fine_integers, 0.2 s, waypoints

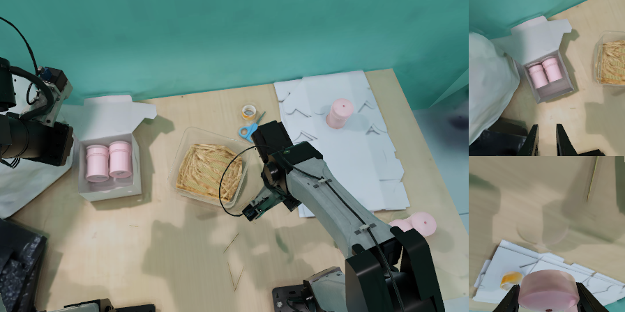R 247 -199 80, 15 -20 -97, 85 52 2, 56. L 316 230 296, 40 -7 -92, -33 -94 -7, 20. Camera 14 -44 849, 39 -5 -92, -12 -99 0
24720,-19924,8038,14314,25356,-1489,5627,31635,22979,29639,-30226,5443,-6470,2019

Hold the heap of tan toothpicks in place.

25859,-20626,9587,18881,22474,-394,5052,34268,18560,27690,-28250,11231,-5644,2002
